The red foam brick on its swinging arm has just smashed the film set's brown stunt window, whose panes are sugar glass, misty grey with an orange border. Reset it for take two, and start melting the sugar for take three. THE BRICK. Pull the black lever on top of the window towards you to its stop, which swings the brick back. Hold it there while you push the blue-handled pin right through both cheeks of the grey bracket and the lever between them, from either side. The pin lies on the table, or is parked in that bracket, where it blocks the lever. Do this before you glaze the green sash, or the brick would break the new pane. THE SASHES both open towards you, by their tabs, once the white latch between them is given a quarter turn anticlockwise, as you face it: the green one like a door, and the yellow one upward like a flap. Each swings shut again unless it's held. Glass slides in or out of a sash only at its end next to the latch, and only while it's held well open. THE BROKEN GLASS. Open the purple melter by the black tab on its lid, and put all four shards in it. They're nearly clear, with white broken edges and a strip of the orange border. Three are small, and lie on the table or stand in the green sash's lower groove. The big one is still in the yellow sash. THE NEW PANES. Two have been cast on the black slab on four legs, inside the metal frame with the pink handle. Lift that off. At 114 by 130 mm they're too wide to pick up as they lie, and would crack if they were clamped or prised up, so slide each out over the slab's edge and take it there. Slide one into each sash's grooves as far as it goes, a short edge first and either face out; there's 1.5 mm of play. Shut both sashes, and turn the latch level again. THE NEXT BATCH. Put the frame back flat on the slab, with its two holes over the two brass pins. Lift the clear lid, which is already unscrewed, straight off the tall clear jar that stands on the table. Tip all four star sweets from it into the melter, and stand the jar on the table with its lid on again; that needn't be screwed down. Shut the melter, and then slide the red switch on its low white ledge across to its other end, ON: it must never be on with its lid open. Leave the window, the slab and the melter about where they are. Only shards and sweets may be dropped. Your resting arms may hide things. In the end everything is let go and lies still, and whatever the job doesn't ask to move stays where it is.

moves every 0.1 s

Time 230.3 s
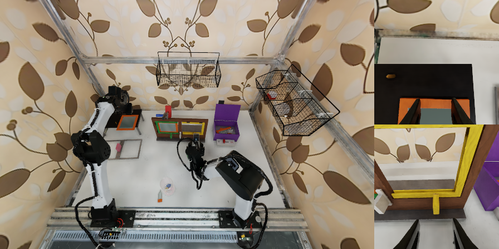C551 R513680364504527596600499496041 L403663413498582557600501503037

L499504500
L499504500
L498507501
L497509501
L497510502499499500500
L496513502
L496515503
L497515502
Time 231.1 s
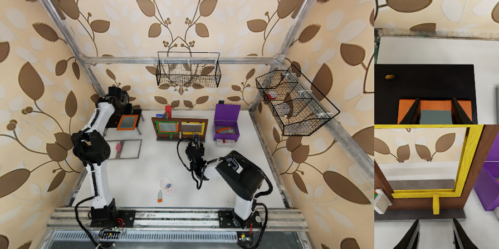C551 R513680364504527596600499496041 L403664413498582557600501503037

L497516502
L498515502
L498514502
L498514502
L498514502
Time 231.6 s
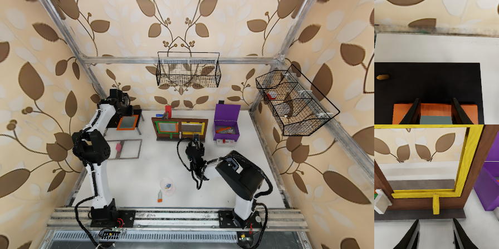C551 R513680364504527596600499496041 L402669413498583555600501503037

L498512502
L498511503
L498511502
L498512500
L498514499
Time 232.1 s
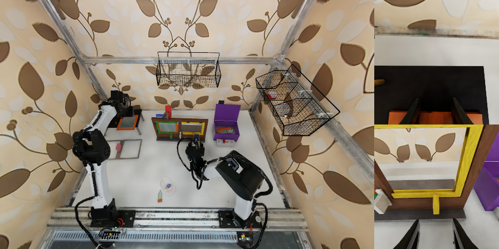C551 R513680364504527596600499496041 L402671415498581558600501503037

L498516497
L498519495497499501500
L498519493495499500500
L500500500500500500500
L500500500
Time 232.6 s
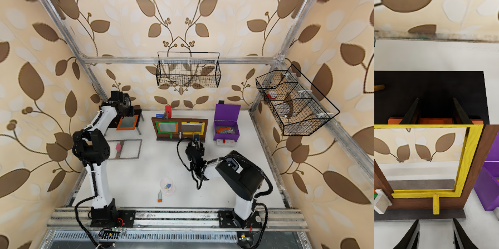C551 R513680364504527596600499496041 L402671416498580561600501503037

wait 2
L500506497
L500511495
L501513489
L501515481
L502516475497500500500
L502516470495500500500
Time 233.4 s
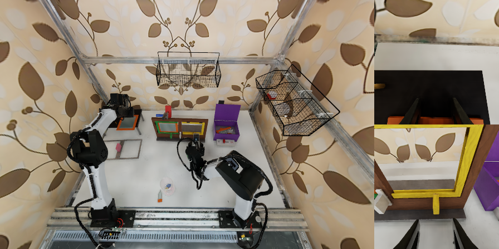C551 R513680364504527596600499496041 L402671415497575566600501503037

L502517467493500500500
L502518466493500500500
L502519471492500500500
L502519476491500500500
L502520481491500499500
